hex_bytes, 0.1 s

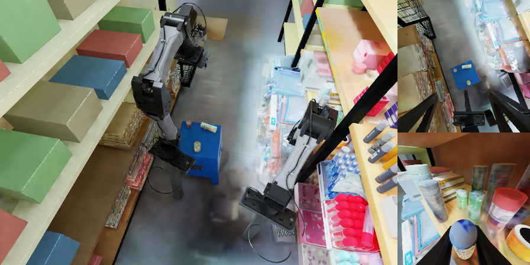R 602 785 684, 82 18 54, 55 1 -84, 38. L -13 537 781, 27 87 42, 86 -2 -52, 92. Camera 1321, 0 79 61, 100 0 0

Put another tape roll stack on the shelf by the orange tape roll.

7D580D8037F57DA7E1FFF800800800800800800000
